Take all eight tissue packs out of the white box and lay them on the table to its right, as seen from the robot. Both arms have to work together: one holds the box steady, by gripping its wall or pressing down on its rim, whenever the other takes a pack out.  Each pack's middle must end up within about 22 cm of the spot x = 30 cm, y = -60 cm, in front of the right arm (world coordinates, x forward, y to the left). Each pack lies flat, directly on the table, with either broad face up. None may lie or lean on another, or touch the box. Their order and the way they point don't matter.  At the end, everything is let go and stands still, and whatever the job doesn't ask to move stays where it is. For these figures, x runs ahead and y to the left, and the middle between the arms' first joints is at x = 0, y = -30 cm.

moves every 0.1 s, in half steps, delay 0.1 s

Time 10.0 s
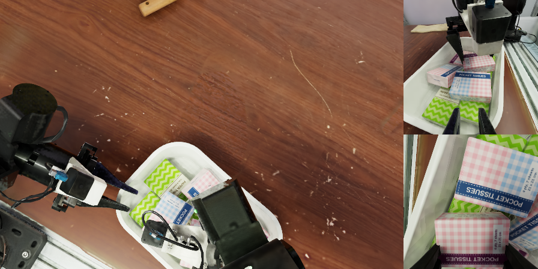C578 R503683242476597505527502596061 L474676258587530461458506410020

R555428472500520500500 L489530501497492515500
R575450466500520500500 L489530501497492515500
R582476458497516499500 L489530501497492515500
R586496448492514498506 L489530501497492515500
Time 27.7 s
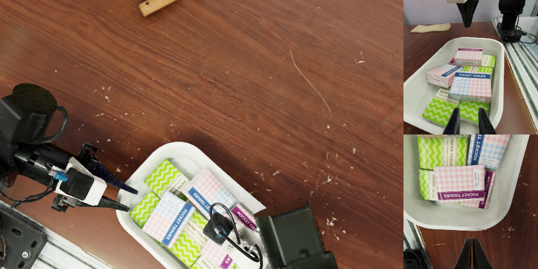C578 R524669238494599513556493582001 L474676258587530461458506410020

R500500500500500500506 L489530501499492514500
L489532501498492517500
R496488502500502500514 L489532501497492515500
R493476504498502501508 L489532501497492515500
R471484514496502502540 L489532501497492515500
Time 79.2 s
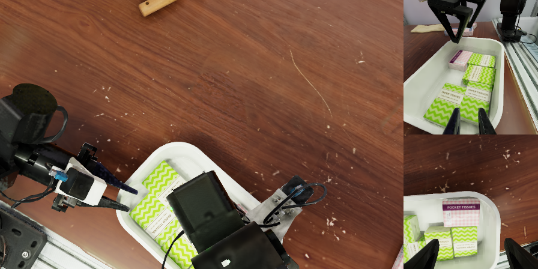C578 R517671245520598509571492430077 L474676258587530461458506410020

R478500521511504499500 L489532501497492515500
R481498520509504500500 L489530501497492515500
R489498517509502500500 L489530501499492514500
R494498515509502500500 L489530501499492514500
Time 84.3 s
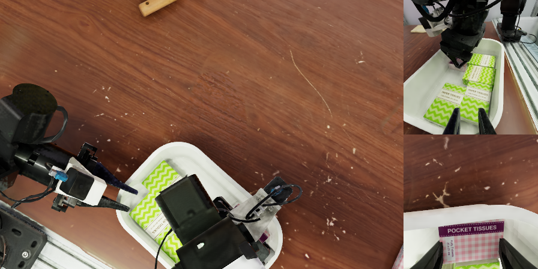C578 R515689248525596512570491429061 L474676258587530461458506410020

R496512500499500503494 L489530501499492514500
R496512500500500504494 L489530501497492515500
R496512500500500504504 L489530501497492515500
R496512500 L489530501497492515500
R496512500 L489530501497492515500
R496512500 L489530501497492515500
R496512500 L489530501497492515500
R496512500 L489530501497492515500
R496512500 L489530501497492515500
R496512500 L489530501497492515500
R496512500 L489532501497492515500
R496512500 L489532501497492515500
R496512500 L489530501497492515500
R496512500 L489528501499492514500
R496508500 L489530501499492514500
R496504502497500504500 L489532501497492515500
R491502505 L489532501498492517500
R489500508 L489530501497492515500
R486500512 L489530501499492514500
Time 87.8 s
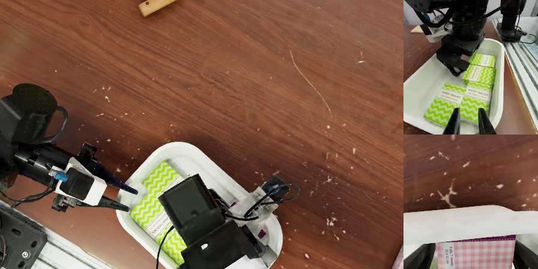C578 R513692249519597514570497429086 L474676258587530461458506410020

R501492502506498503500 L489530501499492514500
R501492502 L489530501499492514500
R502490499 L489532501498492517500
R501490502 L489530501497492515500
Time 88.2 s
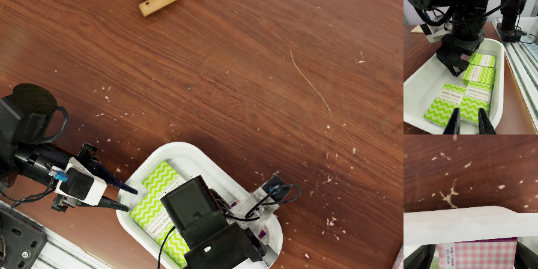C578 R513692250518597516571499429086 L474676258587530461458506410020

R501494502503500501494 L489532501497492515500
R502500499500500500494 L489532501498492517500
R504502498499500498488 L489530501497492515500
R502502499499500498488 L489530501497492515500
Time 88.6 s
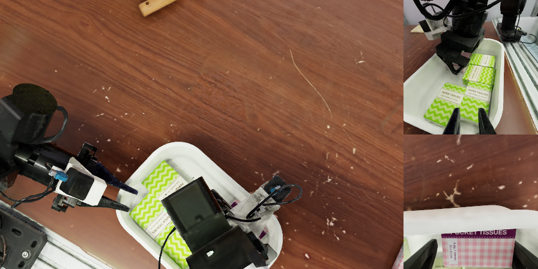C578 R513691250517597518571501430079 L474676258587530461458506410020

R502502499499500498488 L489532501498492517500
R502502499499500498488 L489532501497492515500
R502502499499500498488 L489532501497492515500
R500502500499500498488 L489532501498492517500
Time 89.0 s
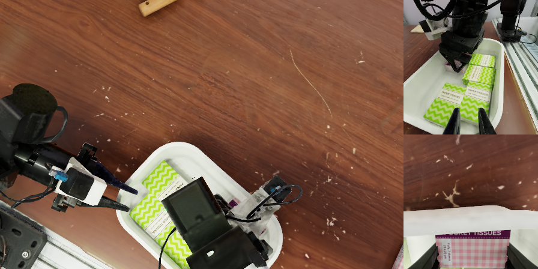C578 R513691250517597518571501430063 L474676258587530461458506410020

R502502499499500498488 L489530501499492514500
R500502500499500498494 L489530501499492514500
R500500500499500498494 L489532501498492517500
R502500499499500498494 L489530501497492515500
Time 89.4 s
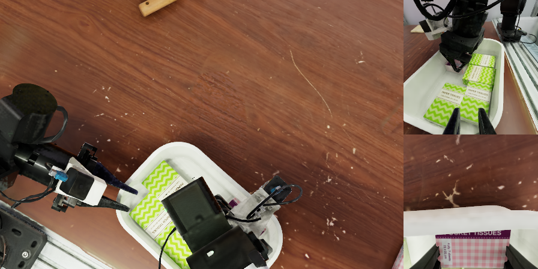C578 R513691250517597518571501430061 L474676258587530461458506410020

R500500500500500500504 L489532501497492515500
L489532501498492517500
L489530501497492515500
L489530501499492514500
L489532501498492517500
L489532501498492517500
L489532501498492517500
L489532501498492517500
L489532501498492517500
L489532501498492517500
L489532501498492517500
L489532501497492515500
R505486493496500497500 L489532501497492515500
R508472486493498495500 L489532501497492515500
R513438486491494496500 L489530501497492515500
R516406491494488497500 L489530501499492514500
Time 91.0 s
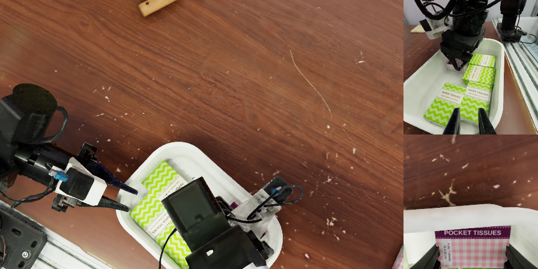C578 R514690249518597515571497430061 L474676258587530461458506410020

R531380503498482501500 L489530501499492514500
R547368511499480503500 L489530501497492515500
R563396515499480503500 L489532501497492515500
R574426519497480499500 L489532501498492517500
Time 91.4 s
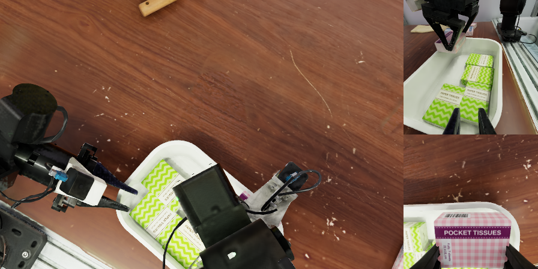C578 R518673252516597518575500434061 L474676258587530461458506410020

R572452515496478500500 L489530501499492514500
R569468522496478502500 L490528503499492514500
R566474530503478505500 L489530501497492515500
R567476534507480508500 L489530501497492515500
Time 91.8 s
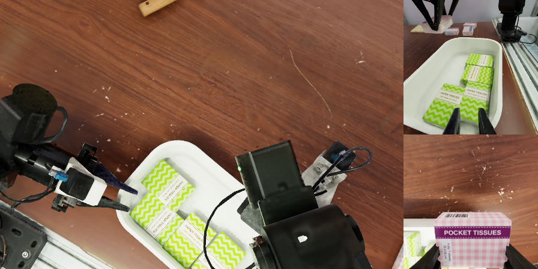C578 R532667256517597516578496438061 L474676258587530461458506410020

R539478529508482507500 L489530501499492514500
R538486532511482508500 L489530501499492514500
R541494537511482508500 L489530501499492514500
R558500543513484507500 L489530501497492515500
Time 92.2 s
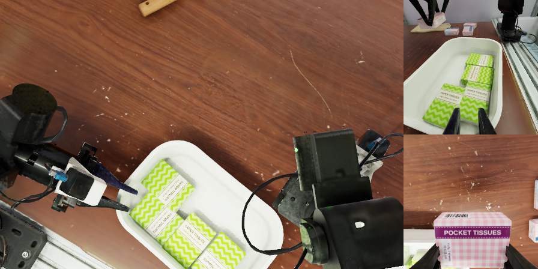C578 R543666258516597516582496442061 L474676258587530461458506410020

R544502535510488506500 L492530502499492514500
R540516535507486505500 L492528502499492514500
R542530534506486506500 L492528502499492514500
R554544536506486506500 L492528502499492514500
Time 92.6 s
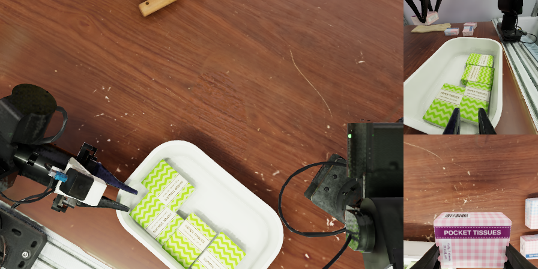C578 R553666263515597520583498445061 L474676258587530461458506409020

R543536529505490504500 L490528503499492514500
R537538530505488504500 L490528503499492514500
R539540533507486505500 L492528502499492514500
R551550536507486505500 L492530502497492515500
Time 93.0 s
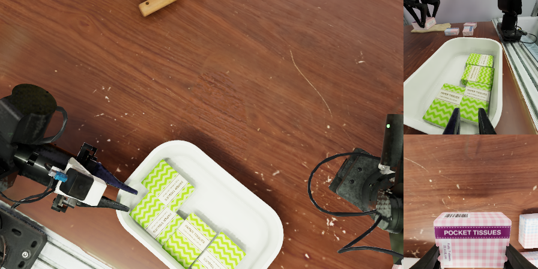C578 R562672266514597520585498447061 L474676258587530461458506409020

R540542528506490503500 L490530503497492515500
R537544530506490503500 L490528503499492514500
R531544531507490505500 L492528502499492514500
R535548531507490505500 L492528502499492514500
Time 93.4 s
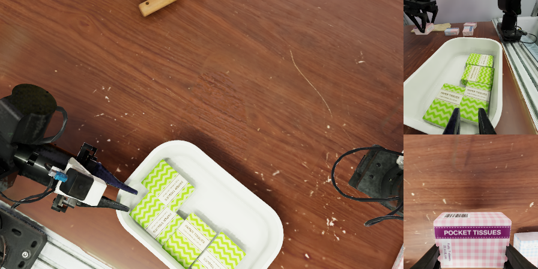C578 R570679268514597520586498449061 L474676258587530461458506409020

R537546525505492504500 L490528503499492514500
R520530521506492503500 L490528503499492514500
R504526516505494504500 L492528502499492514500
R497524511506496506500 L492530502497492515500
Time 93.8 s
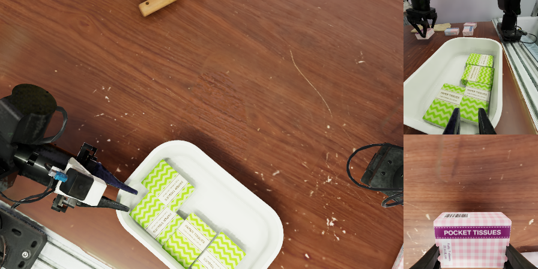C578 R577685270514597519586497450061 L474676258587530461458506409020

R494530506504496507500 L490530503497492515500
R494534501501498506500 L490528503499492514500
R495530503501498506500 L492528502499492514500
R494526506503498505500 L492528502499492514500
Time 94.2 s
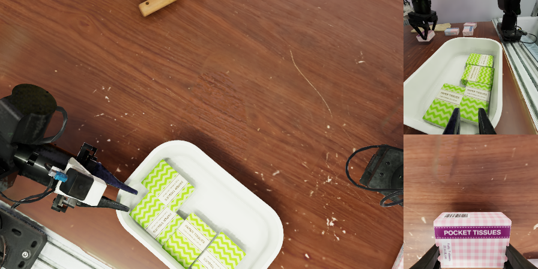C578 R577688270514597519587498451061 L474676258587530461458506409020

R495526503503500505500 L490528503499492514500
R494528501501500506500 L490528503499492514500
R495522503501500506500 L492528502499492514500
R496516505503500505500 L492530502497492515500
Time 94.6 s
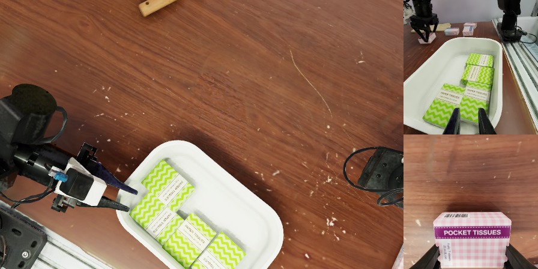C578 R577691269513597518587497451061 L474676258587530461458506409020

R496510505503500505500 L490530503497492515500
R494508506504500507500 L490528503499492514500
R493510504504500507500 L492528502499492514500
R493510504503498505500 L491528500499492514500
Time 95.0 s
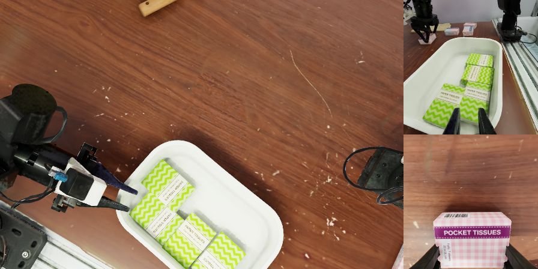C578 R577691270513597518587498450061 L474676258587530461458506409020

R493508504 L490528503499492514500
R495506503 L490530503497492515500
R496504502 L491530500497492515500
L492528502499492514500
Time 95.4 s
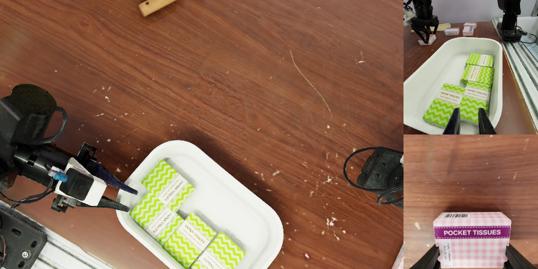C578 R577692270511597519587500451061 L474676258587530462458506409020

L492528502499492514500
L492528502499492514500
L492528502499492514500
R499500498500500500527 L492528502499492514500
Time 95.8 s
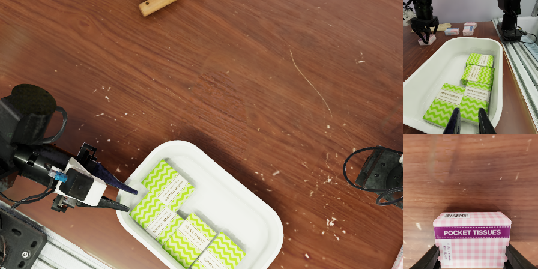C578 R577692270511597520587500451061 L474676258587530462458506409020

R499500498500500500527 L490530503499492514500
R499500498500500500517 L490528503499492514500
L492528502499492514500
L492528502499492514500
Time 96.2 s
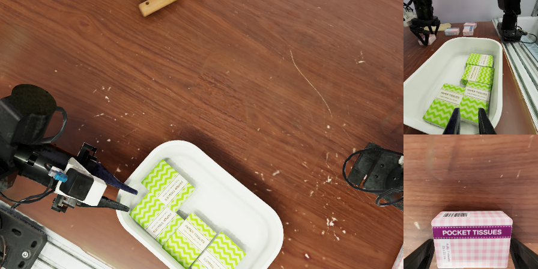C578 R576693270511598519587500451087 L474676258587531462458506409020

L490528503499492514500
R499484494496498502500 L490528503499492514500
R497470486492494502500 L492528502499492514500
R490442482489480501493 L491530500497494515500
R488414486488466500493 L490530503497492515500
R476398490492456498489 L492528502499492514500
R465392485494452497492 L492528502499492514500
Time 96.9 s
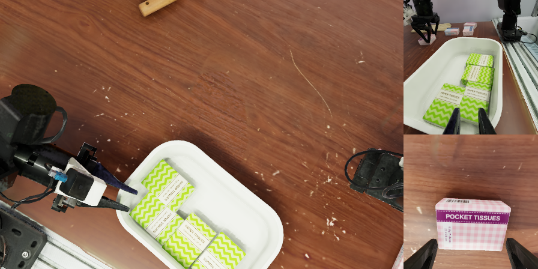C578 R575688268508599513591498460079 L474676258587531462458506409020

R443408474494450497488 L492528502499492514500
R423424464490450499492 L490528503499492514500
R441448471493464499500 L490528503499492514500
R442458468493468499492 L492528502499492514500
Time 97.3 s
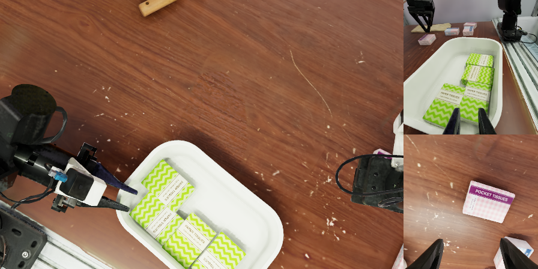C578 R567677265506599512598496482066 L474676258587531462458506409020

R436464467495468498492 L492530502497494515500
R439466467496470497500 L490530503497492515500
R429468462495466498492 L492528502499492514500
R429474457494466497492 L490528503499492514500
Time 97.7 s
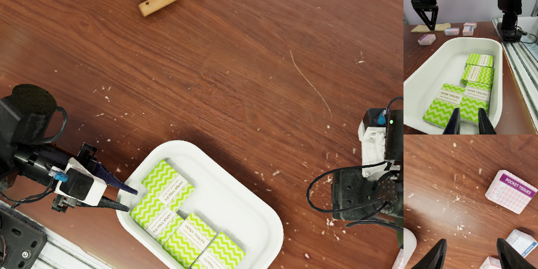C578 R558674262505599510600495499057 L474676258587530461458506409020

R438478458492470498500 L490528503499492514500
R433482457492468498492 L490530503499492514500
R433484457494468497492 L492528502499492514500
R439486460494472497500 L492528502499492514500
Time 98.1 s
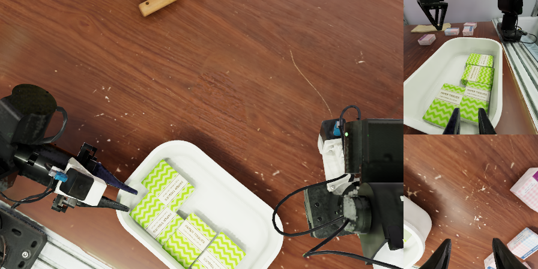C578 R546673257503600507599495516046 L474676258587530461458506409020

R436488458494470497492 L490528503499492514500
R434490459494468497492 L490528503499492514500
R441492459494472497500 L490528503499492514500
R438494458494470497492 L492530502499492514500
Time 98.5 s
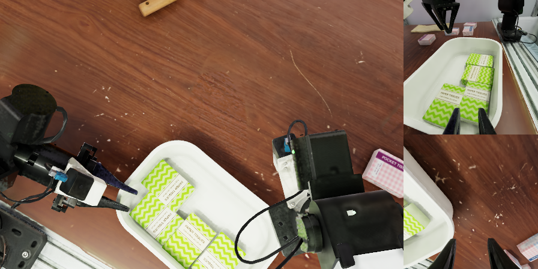C578 R534673252503600504594496534037 L474676258587530461458506409020

R436498458494468497493 L492530502499492514500
R441498459494470497500 L490528503499492514500
R438502458494468497492 L490528503499492514500
R438506458491468496492 L490528503499492514500
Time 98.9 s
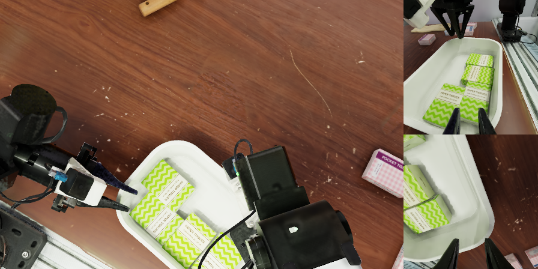C578 R523674247503600501587497550028 L474676258587530462458506409020

R444508460491472496495 L492528502499494514500
R440518462491468496492 L492528502499494514500
R439524463491466496492 L490528503499492514500
R448522472492470498500 L490528503499492514500
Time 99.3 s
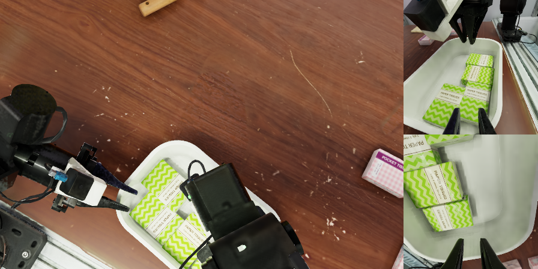C578 R513676242504600499577497564017 L474676258587530462458506409020

R466534480494474497500 L490528503499492514500
R484546491495480498500 L492528502499494514500
R493544492496488497500 L491528500499494514500
R496536493496494497500 L490528503499492514500
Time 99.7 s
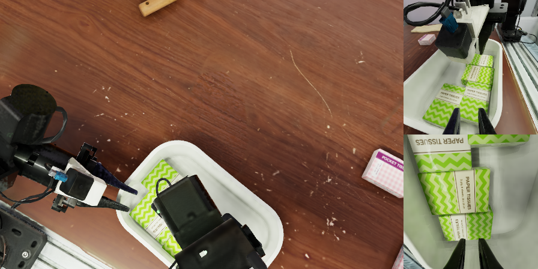C578 R507682239506600496568499573015 L474676258587530462458506409020

R495522496 L490528503499492514500
R495518498 L490528503499492514500
R499520494 L492528502499494514500
R501522490 L492528502499494514500
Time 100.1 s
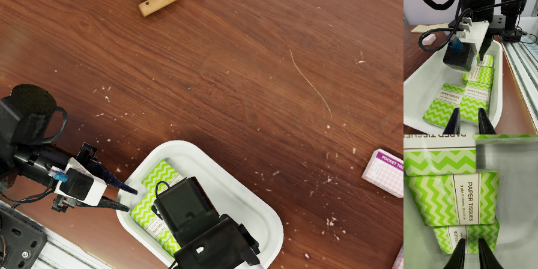C578 R507687239506600496567499574015 L474676258587530462458506409020

R501516490 L492528502499492514500
R501510490 L490528503499492514500
R501506490495498498500 L490528503499492514500
R501504490495498498500 L490528503499492514500
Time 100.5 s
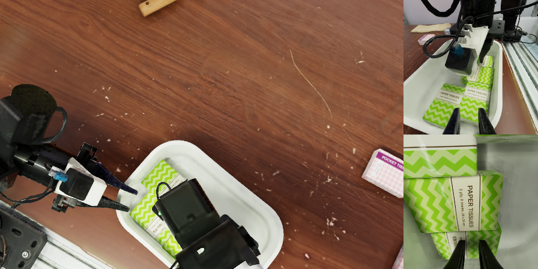C578 R507688239506600497567498574015 L474676258587530462458506409020

R509504500495496498500 L492528502499494514500
R516504507495494498500 L491528500499494514500
R523504517496496497500 L490528503499492514500
R531502527 L490528503499492514500
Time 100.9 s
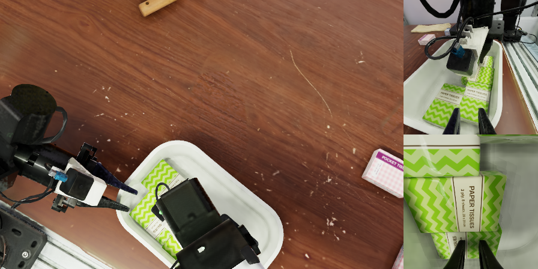C578 R507689239505600496565500576015 L474676258587530462458506409020

R536502533 L490528503499492514500
R538502536499502494500 L492528502499494514500
R529504528499502494500 L491530500499494514500
R520504516501502493500 L490528503499492514500
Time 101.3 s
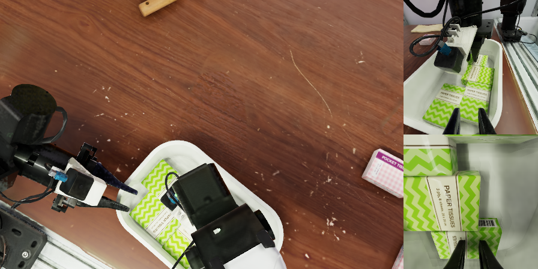C578 R510689243504600494566502576015 L474676258587530462458506409020

R518488504498502492500 L490528503499492514500
R520474496495502491500 L490528503499492514500
R521446493495502491517 L492528502499494514500
R518422490495502491517 L491528500499494514500
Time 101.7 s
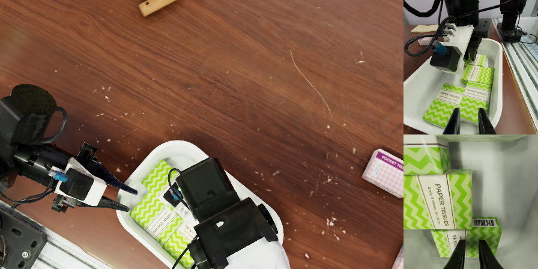C578 R511688243505600493566502575018 L474676258587530462458506409020

R503404496502502495540 L490528503499492514500
R492394502509500500540 L490528503499492514500
R496416500509502500540 L492528502499492514500
R501442493506502499524 L492528502499494514500
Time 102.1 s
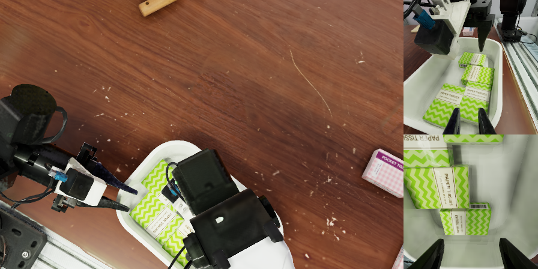C578 R511678244507600493565501576071 L474676258587530462458506409020

R507466492503504496512 L490528503499492514500
R508476493 L490528503499492514500
R504476498 L492528502499492514500
R502476499 L492528502499494514500
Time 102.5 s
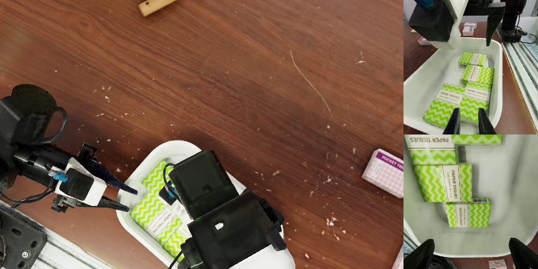C578 R511675243507599493565501576088 L474676258587530462458506409020

R501476502 L490528503499492514500
R500480504 L490528503499492514500
R500488504 L490528503499492514500
L490528503499492514500
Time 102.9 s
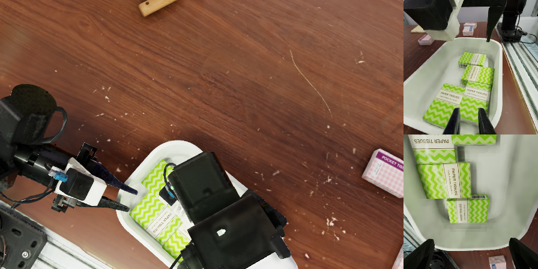C578 R511672243508600495566499575088 L474676258587530462458506409020

L492528502499494514500
L491528500499494514500
L492528502499492514500
R491522505500498504500 L490528503499492514500
R483540507502498508500 L490528503499492514500
R485560506501498506500 L490528503499492514500
R488574500 L492528502499494514500
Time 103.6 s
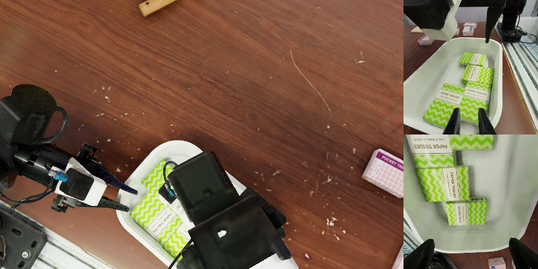C578 R511673244507600497567498575088 L474676258587530462458506409020

R488560500 L492528502499494514500
R490558499 L490528503499492514500
R492554498 L490528503499492514500
R494550494 L490528503499492514500
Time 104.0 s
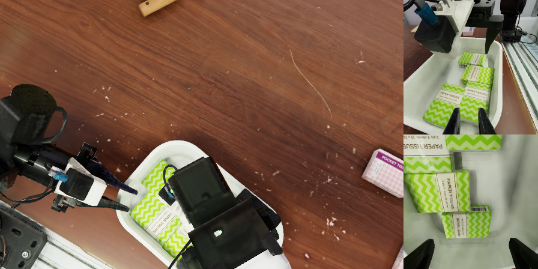C578 R510680244506600498566498575088 L474676258587530462458506409020

R496548493494500501500 L492528502499494514500
R494546494494500501500 L491528500499494514500
R496542493494500501500 L490528503499492514500
R499542489494500501500 L490528503499492514500
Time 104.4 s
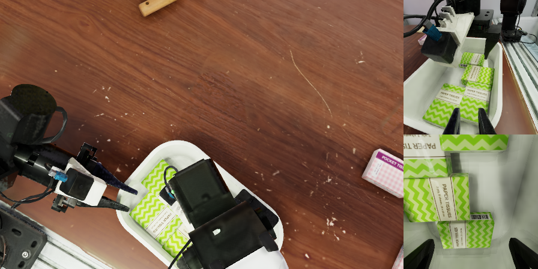C578 R510684245506600498566498575088 L474676258587530462458506409020

R498540488494500501500 L492528502499492514500
R498540488494500501500 L492528502499494514500
R499540487491500500500 L490528503499492514500
R499538485491500500500 L490528503499492514500
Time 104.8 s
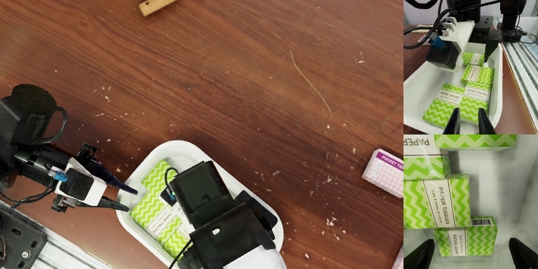C578 R510686244506600498566498575088 L474676258587530462458506409020

R499534487491500500500 L492528502499492514500
R499528487493500499500 L492528502499494514500
R499524487494500501500 L490528503499492514500
R499524487494500501500 L490528503499492514500
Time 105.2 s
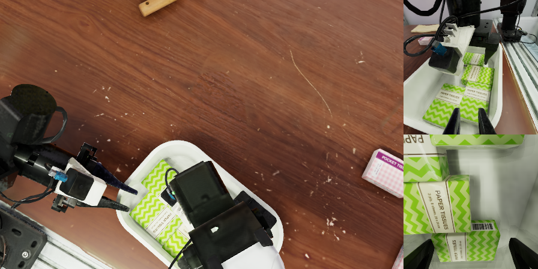C578 R510688244506600497566498575088 L474676258587530462458506409020

R499524487494500501500 L490528503499492514500
R499522487494500501500 L492528502499494514500
R500518488494500501494 L491528500499494514500
R498512492496500500494 L490528503499492514500
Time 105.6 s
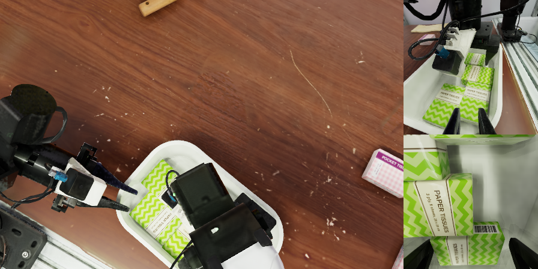C578 R511690243506600496566499575087 L474676258587530462458506409020

R498506496498500501488 L490528503499492514500
R499502498498500501488 L492528502499492514500
R500500500500500500488 L492528502499494514500
R502500499499500498488 L490528503499492514500
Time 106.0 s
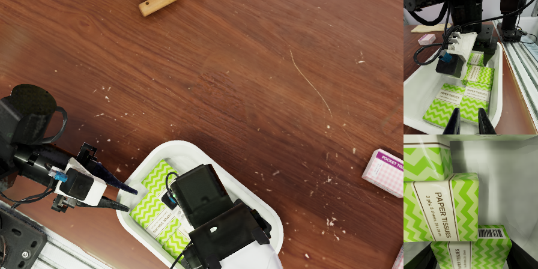C578 R510691243506600494566500575072 L474676258587530462458506409020

R503500501499500498488 L490528503499492514500
R503500501499500498488 L490528503499492514500
R503500501499500498488 L492528502499494514500
R503498501500500500494 L492528502499494514500
